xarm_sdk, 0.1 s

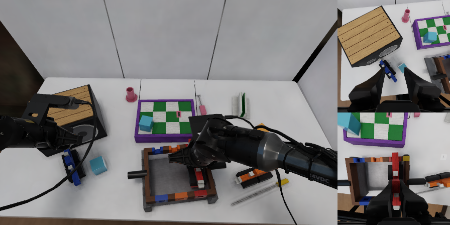R 229 -90 120, 24 3 -97, 12 -99 0, 16. L 263 272 182, 45 -6 -89, -13 -99 0, 49. Camera 3 -16 637, 61 1 -79, 1 -100 0
right.set_servo_cartesian([228.9, -90.0, 120.3, -179.9, -13.8, 7.0])
right.set_gripper_position(135)
left.set_servo_cartesian([263.1, 271.7, 182.4, -179.9, -27.2, -7.3])
left.set_gripper_position(414)

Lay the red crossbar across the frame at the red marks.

right.set_servo_cartesian([230.0, -88.8, 118.8, -180.3, -14.1, 7.5])
right.set_gripper_position(0)
left.set_servo_cartesian([263.1, 271.7, 182.5, -179.9, -27.3, -7.4])
left.set_gripper_position(427)
